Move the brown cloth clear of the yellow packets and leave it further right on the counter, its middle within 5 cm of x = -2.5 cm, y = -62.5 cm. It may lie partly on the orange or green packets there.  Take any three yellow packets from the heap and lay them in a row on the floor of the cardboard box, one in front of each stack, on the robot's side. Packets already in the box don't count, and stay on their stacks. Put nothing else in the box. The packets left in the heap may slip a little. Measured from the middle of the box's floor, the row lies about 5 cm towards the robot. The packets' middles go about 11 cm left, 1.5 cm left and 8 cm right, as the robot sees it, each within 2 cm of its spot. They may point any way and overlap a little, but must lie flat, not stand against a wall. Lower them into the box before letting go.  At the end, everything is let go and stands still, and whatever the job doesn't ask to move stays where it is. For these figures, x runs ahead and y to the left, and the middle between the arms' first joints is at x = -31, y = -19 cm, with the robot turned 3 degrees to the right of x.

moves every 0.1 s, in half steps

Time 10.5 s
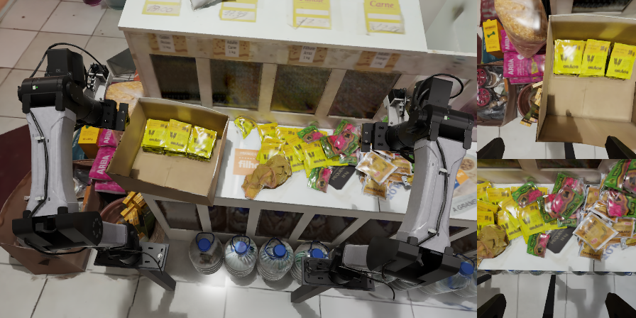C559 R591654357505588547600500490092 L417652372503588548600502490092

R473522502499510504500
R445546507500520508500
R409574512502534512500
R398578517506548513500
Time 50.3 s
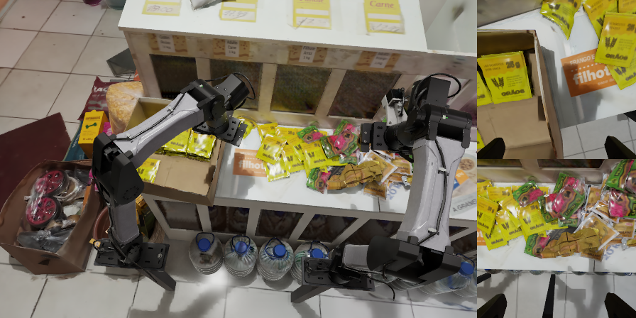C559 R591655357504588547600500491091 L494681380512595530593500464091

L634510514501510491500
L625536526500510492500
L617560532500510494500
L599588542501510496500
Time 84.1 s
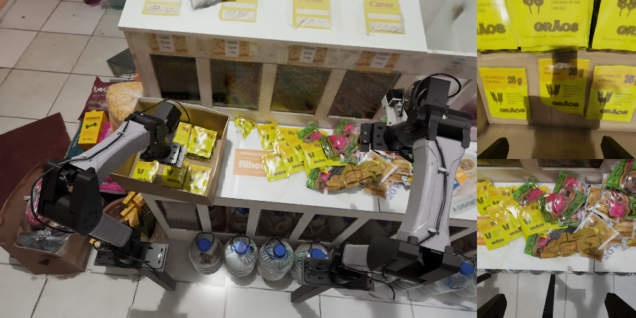C559 R591655357504588547600500491091 L445706371496598520598507483084

L520590531510510486500
L521570527510506486500
L518542524509506489500
L516526516507504489500
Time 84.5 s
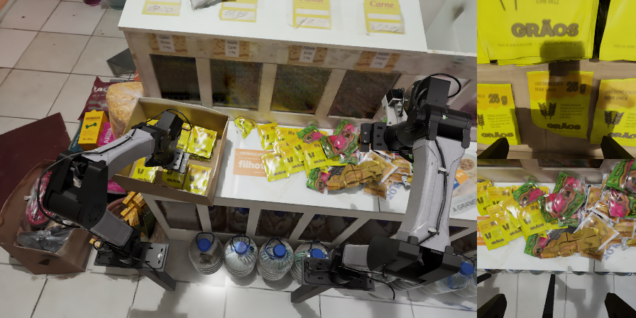C559 R591655357504588547600500491091 L445715373498597523598506482084

L512516511503504491500
L509516503501504491500
L508518498498504492500
L507518496498504492500
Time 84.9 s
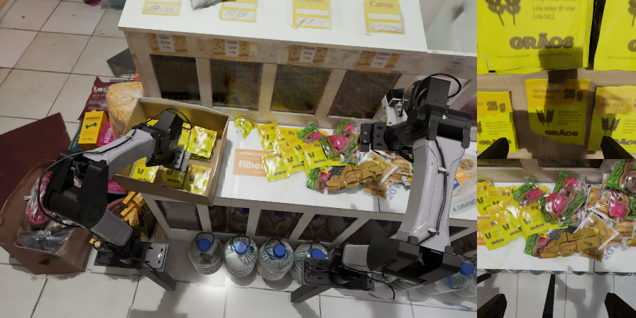C559 R591655357504588547600500491091 L446715375500597526598505481084

L505516494496504495500
L503510497
L502504499
hold
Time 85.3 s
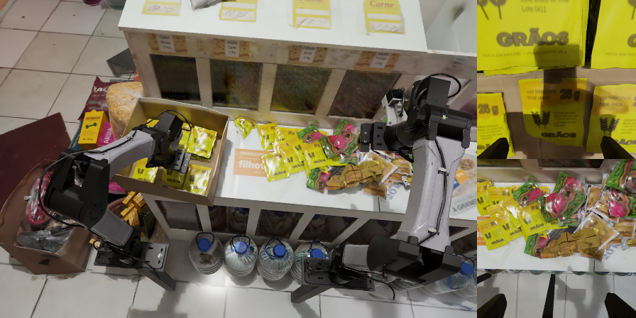C559 R591655357504588547600500491091 L447717374502597524598503480084

hold
hold
hold
L495526497500498500504
L492550494
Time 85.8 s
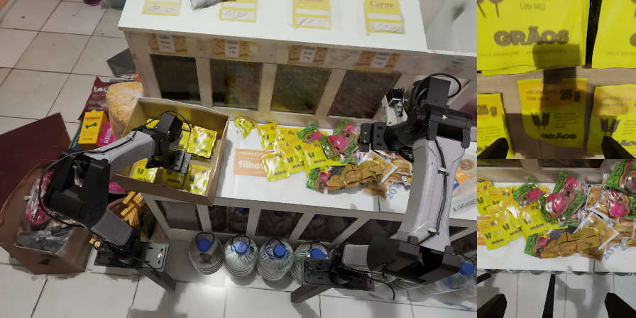C559 R591655357504588547600500491091 L447718374503597525598502479085

L492560494
L496552501
L502534514
L505528517508500498500
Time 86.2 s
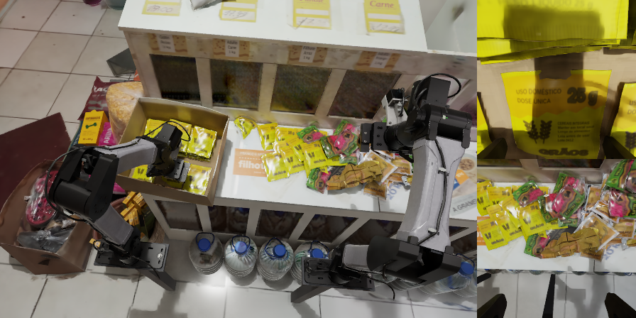C559 R591655357504588547600500491091 L445728371502598522598503480087

L505516515
L504506513
L504504511
L504504511
L504504511
L504504511
L503504510
L503504510
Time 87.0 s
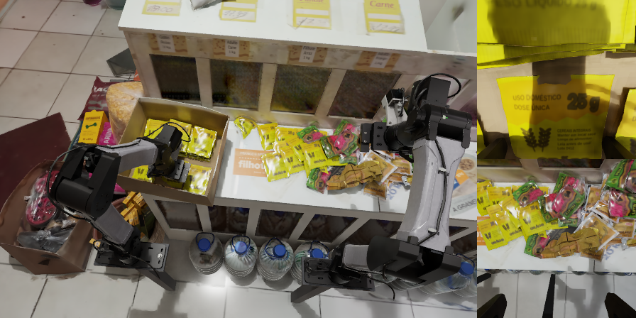C559 R591655357504588547600500491091 L445729372502597522598503480087

L503504510504500499481
L503502510504500499481
L499502511503500503489
L499502509503500503494
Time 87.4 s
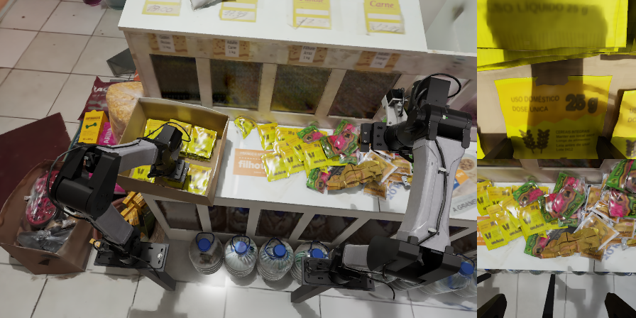C559 R591655357504588547600500491091 L446729372504597522598501479075

L499502509503500501494
L500502508503500501495
L500502508503500501505
L498502507
L499502509
L499502509
L499502509
L499502509
L499502509
L499502509
L494492500
L489480491
L484484484
L480488477504500499500
L480494477
L483500478503500497500
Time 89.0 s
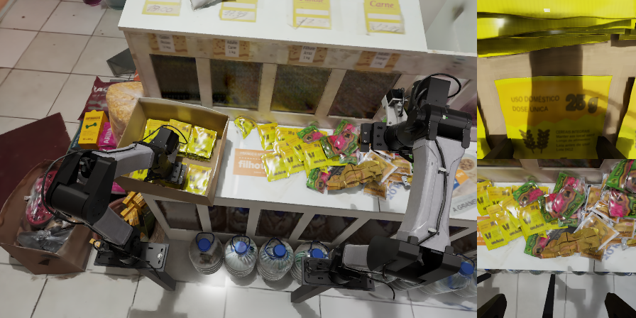C559 R591655357504588547600500491091 L444729370504597525598501480074

L490500482
L490500482
L490500482496500501514
L490500482496500501512
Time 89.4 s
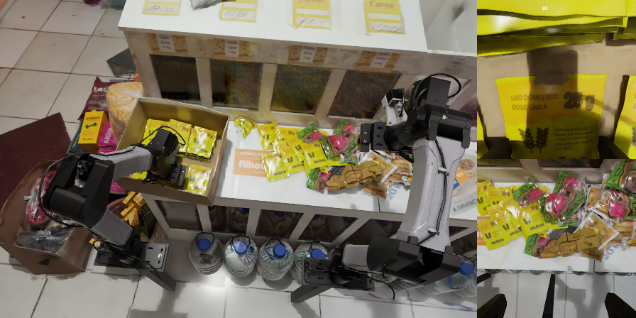C559 R591655357504588547600500491091 L445729370508596527598498479082

L488502483495500504507
L484502484495498506500
L484502484495498506500
L484502484495498506500
L484502484495498506500
L484502484495498506500
L484502484495498506500
L484502484495498506500
L484502484495498506500
L484502484495498506500
L484502484495498506500
L484502484495498506500
L484502484495498506500
L484502484495498506500
L484474482495498506500
L484446482495498506500
L483410480497498505500
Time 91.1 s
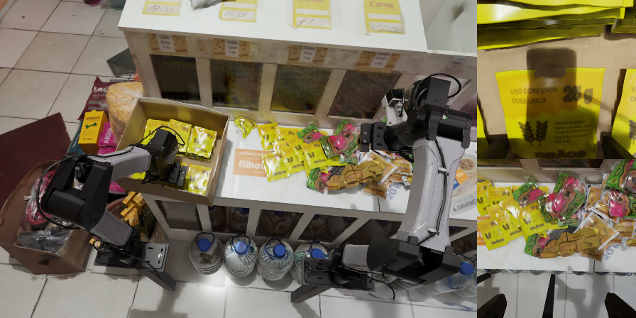C559 R591655357504588547600500491091 L444727368508597525598498479086

L489378485
L491344484503500503500
L489328472501500504500
L487322458498500507500
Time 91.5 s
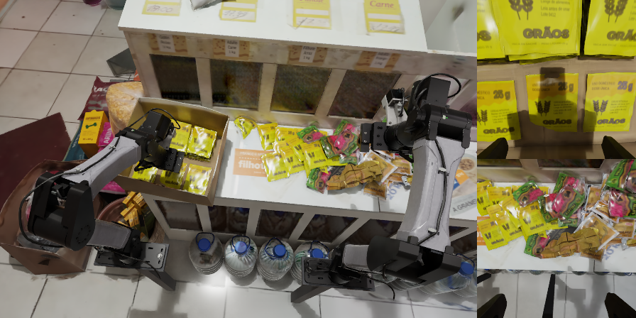C559 R591655357504588547600500491091 L445708371509595531598497479086

L483326447496500508500
L480348441492498509500
L478370438490498509500
L479402440490498509500
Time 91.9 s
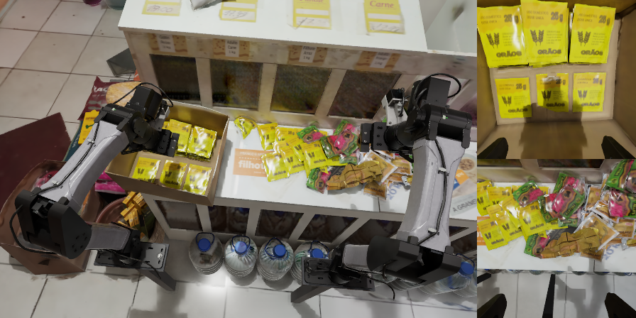C559 R591655357504588547600500491091 L445683371511593534598497479086

L481424445490498509500
L481454452492498509500
L484472461492498509500
L483482467494498508500
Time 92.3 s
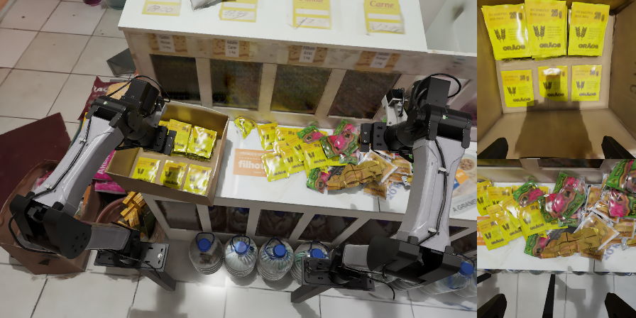C559 R591655357504588547600500491091 L444676367510594531598497479086

L487482473498498507500
L489480478500498506500
L490478480500498506500
L488480483
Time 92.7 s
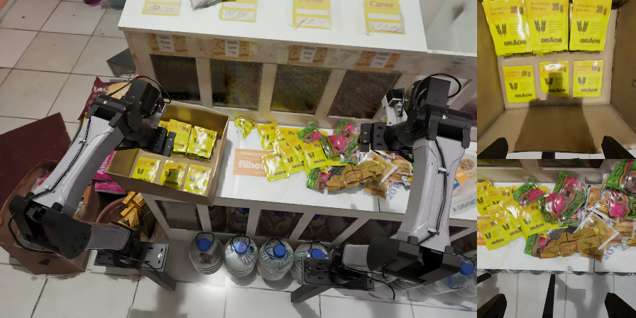C559 R591655357504588547600500491091 L444675365508595530598499478086

L491486486
L493492490
L498496494
L500496500
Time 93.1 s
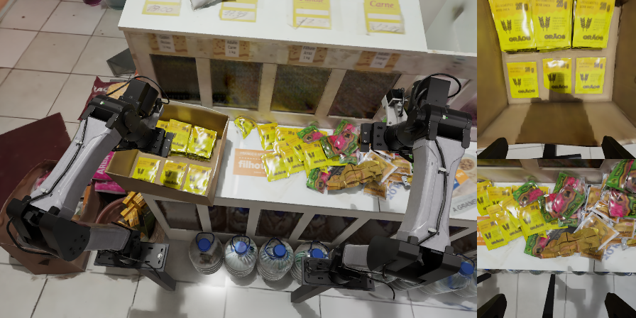C559 R591655357504588547600500491091 L443673364506595530598500479086

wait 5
L505530515500500500500
L507562529496500501500
L513610548492500502500
L516646564491500505500
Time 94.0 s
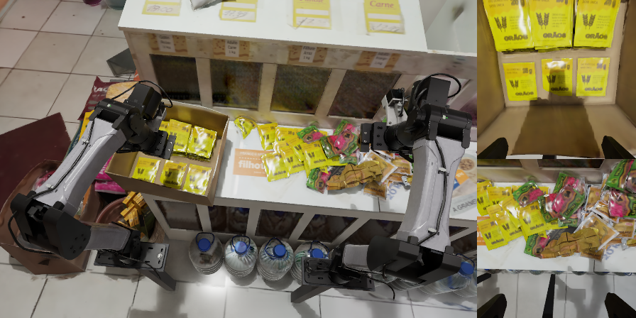C559 R591655357504588547600500491091 L443682366505596527598501479086

L517664566493500504500
L515664562498500501500
L511642547
L509626537508500498500
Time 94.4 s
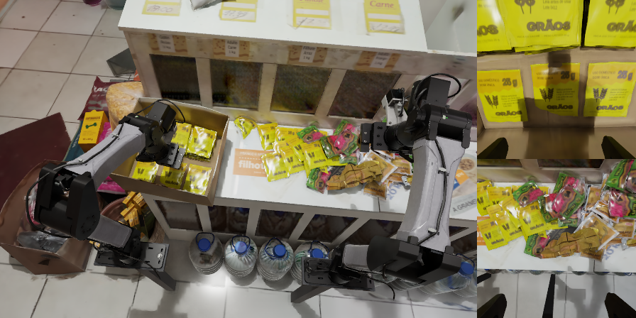C559 R591655357504588547600500491091 L445703370502598521598502479086

L507598529508500498500
L505580523508500498500
L504554520506500498500
L500538513
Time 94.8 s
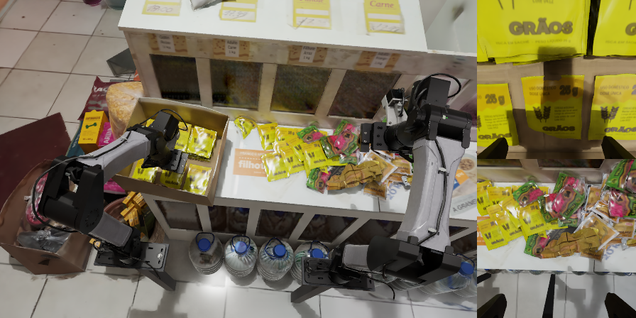C559 R591655357504588547600500491091 L446714373504597524598502479086

L498528507
L496528501
L494530495
L494530494
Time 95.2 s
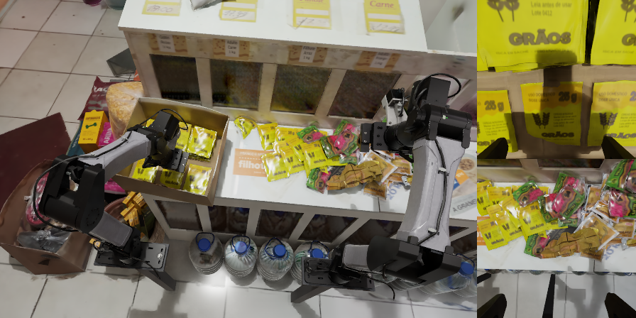C559 R591655357504588547600500491091 L446714374504596526598501479086

L494526494
L497516497
L498506501
hold
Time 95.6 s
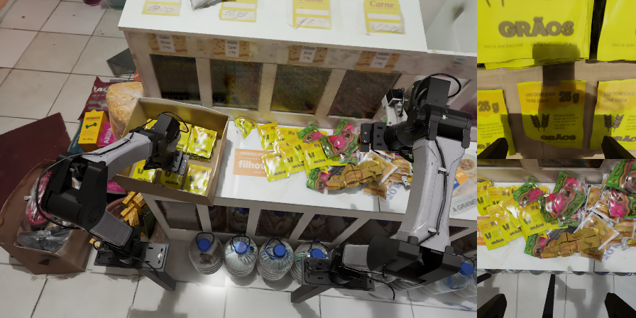C559 R591655357504588547600500491091 L446718373504597524598502479086

hold
hold
hold
L494524502500498500506
L492546502499498503506
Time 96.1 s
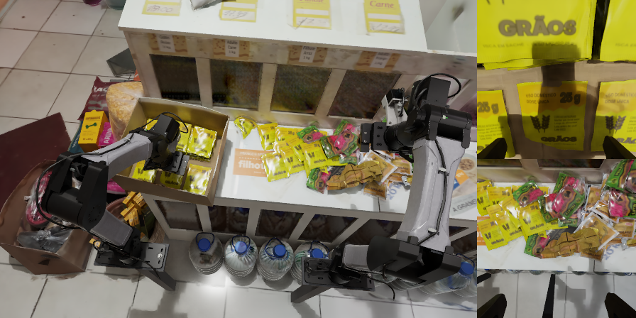C559 R591655357504588547600500491091 L445720373503597524598502480089

L492554502
L498546507
L502530512
L504524513508498498500
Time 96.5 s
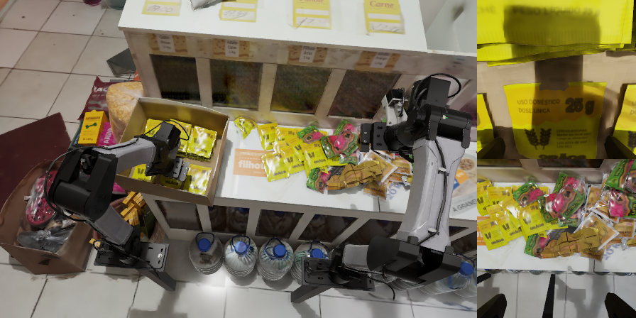C559 R591655357504588547600500491091 L444728372502598522598502480091

L503514510
L502506508
L502500508
L502498508
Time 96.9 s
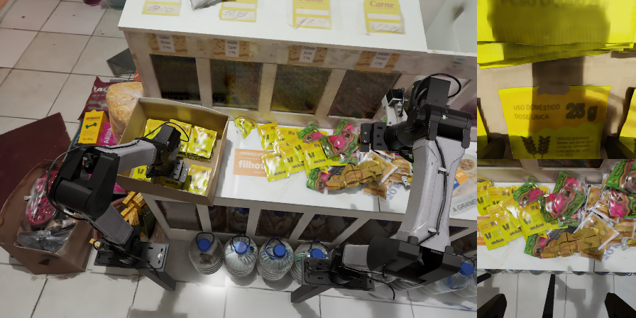C559 R591655357504588547600500491091 L444729372502597523598502480091

L502498508
L502498508
L502498508
L502498508
L502498508
L502498508
L502498506
L502500506502500499477
L501500504500500500477
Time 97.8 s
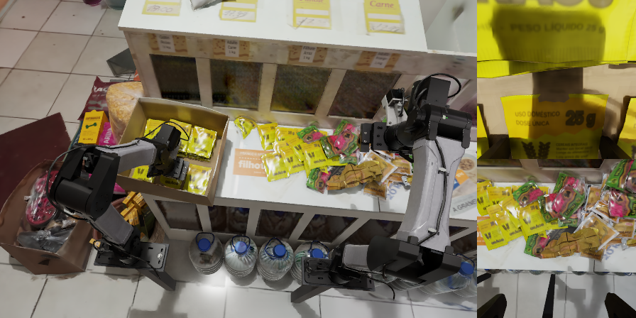C559 R591655357504588547600500491091 L445729374503597525598502481078

L498500494496502501488
L498502492494502502494
L498502492496502501495
L498502492496502501495
L498502492496500501505
L498502492
L498502492
L498500492
L498500494
L498500494
L498500494
L498500494
L498500494
L498500494
L499500496
L499500496
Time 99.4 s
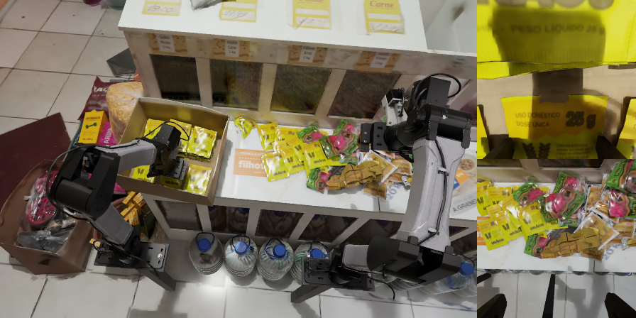C559 R591655357504588547600500491091 L445729374503597525598502481074

L499494498
L499486498
L496486495
L492484496
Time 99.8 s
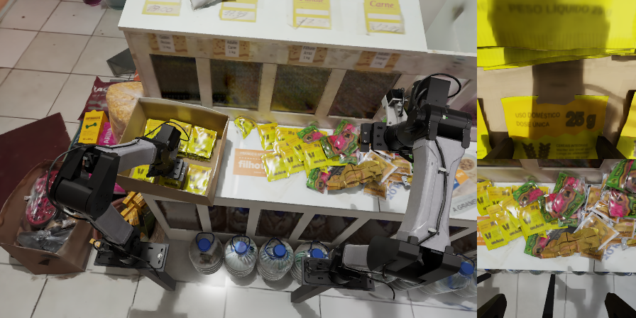C559 R591655357504588547600500491091 L444729372502597523598503481074

L488488495
L485490492
L493494498508504498500
L500498500508504498500
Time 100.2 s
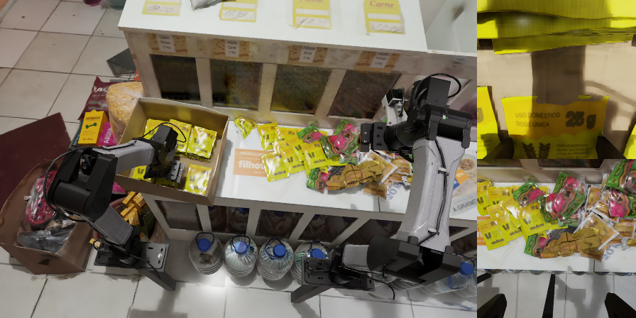C559 R591655357504588547600500491091 L442729370501598521598503482074

L504496507510504497500
L504496507509504495500
L504496507509504495514
L504496505507504496512
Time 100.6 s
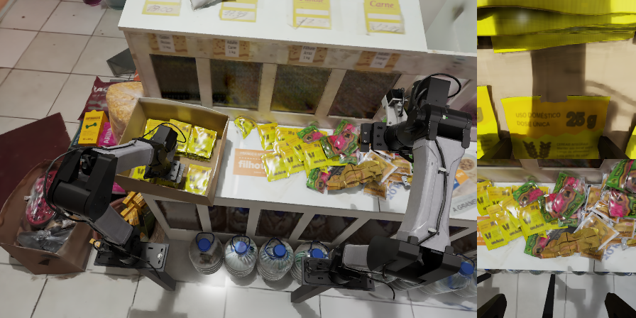C559 R591655357504588547600500491091 L441729370500598520598503482082

L504494507509504495507
L507492510509504495500
L507494508509504495500
L506494511508502498500
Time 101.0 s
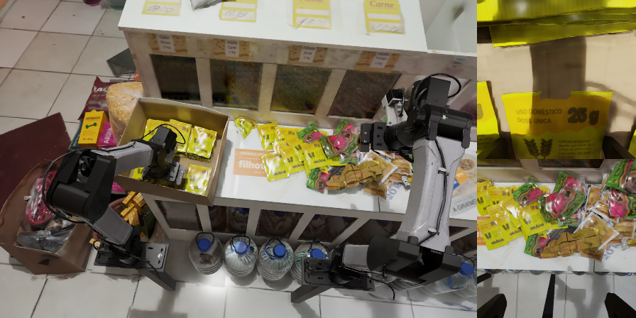C559 R591655357504588547600500491091 L441729369501598521598503481086

L506492513508502498500
L506494513506500498500
L505494509
L504496505
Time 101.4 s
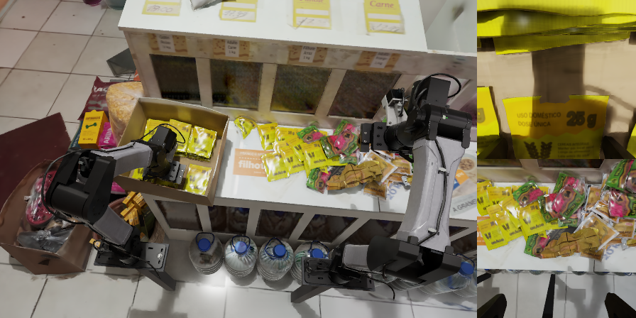C559 R591655357504588547600500491091 L441729370501597523598503481086

L503496503
L503498503
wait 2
L501470502
L500442500
L501408496501500497500
L500390485
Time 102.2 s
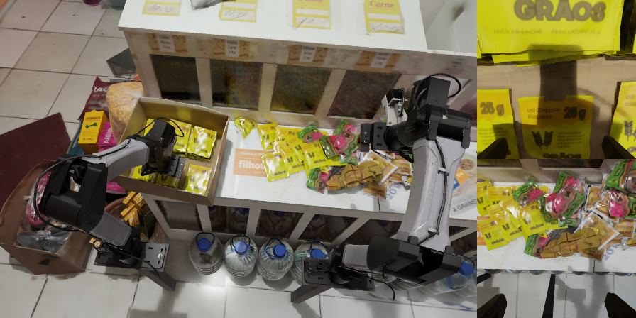C559 R591655357504588547600500491091 L442722373503596528598503481086

L496372466496500499500
L495360449492500500500
L492354440492500500500
L492352435490502501500
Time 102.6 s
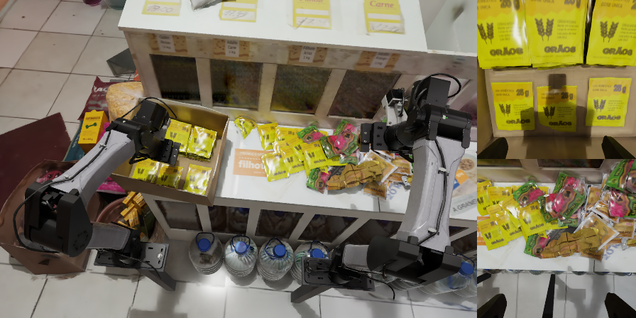C559 R591655357504588547600500491091 L443697373506593535598501481086

L494376435486502502500
L493396437484502503500
L492430442482500503500
L492450448482500503500
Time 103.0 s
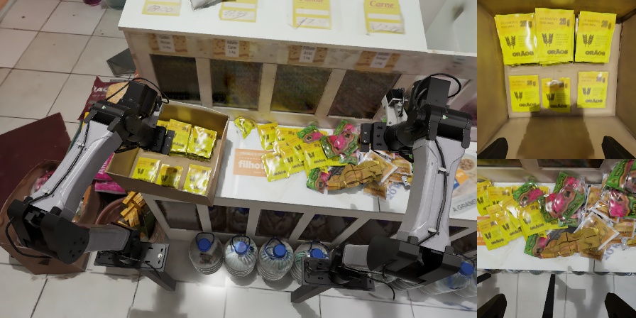C559 R591655357504588547600500491091 L442675368507593537598501480086

L495478458484500503500
L497494470486500502500
L499504477488500502500
L501502483490500501500
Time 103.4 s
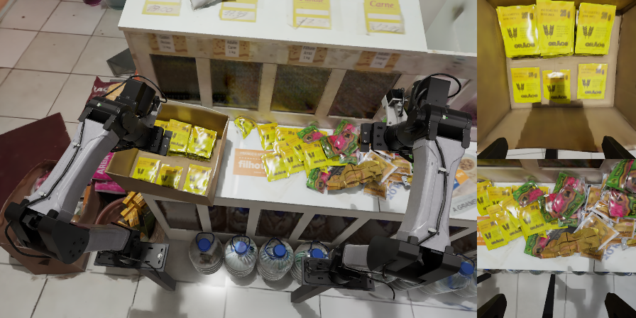C559 R591655357504588547600500491091 L442673365506594534598501480086

L502502487492500500500
L503500489494500500500
L503500491
L503502495
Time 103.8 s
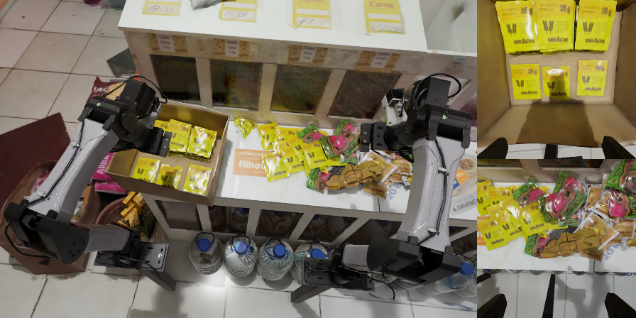C559 R591655357504588547600500491091 L442672364506594532598501480086

L503502497
hold
hold
hold
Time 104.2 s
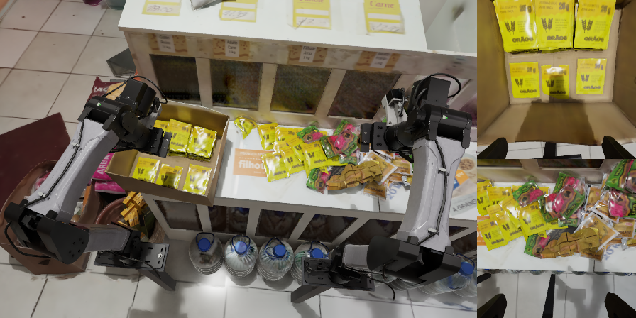C559 R591655357504588547600500491091 L442672363506595532598501480086

L501504502
hold
hold
hold
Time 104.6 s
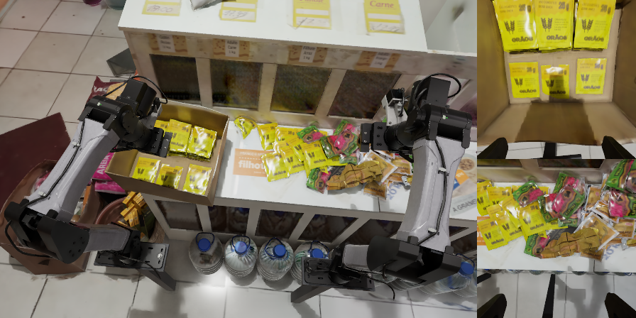C559 R591655357504588547600500491091 L442672363506595531598500480086

hold
hold
hold
hold
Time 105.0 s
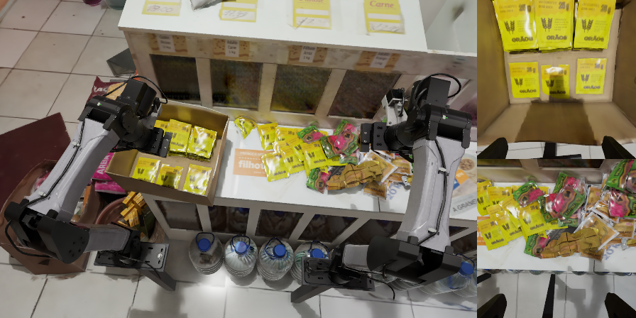C559 R591655357504588547600500491091 L442672363506595531598500480086

hold
hold
hold
hold
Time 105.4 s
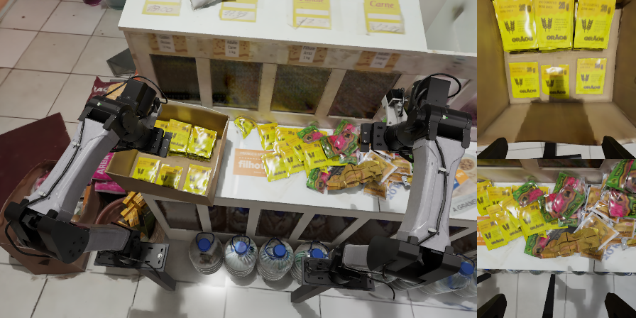C559 R591655357504588547600500491091 L442672363506595531598500480086

done
